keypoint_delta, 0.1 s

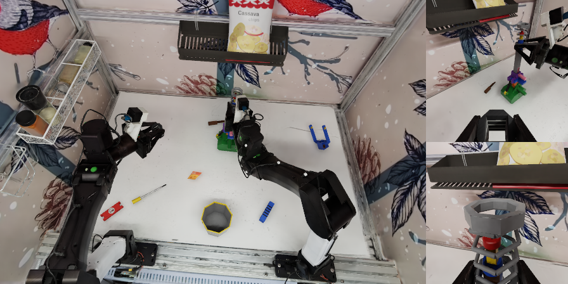R 88 660 564, -15 -1 99, 99 1 15, 39. L -165 616 427, 68 26 68, 71 0 -71, 31. Camera 935, 1 85 53, 100 -1 0

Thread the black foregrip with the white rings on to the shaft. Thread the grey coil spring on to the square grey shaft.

R499502501534500505457498494 L500500500478500522523500478
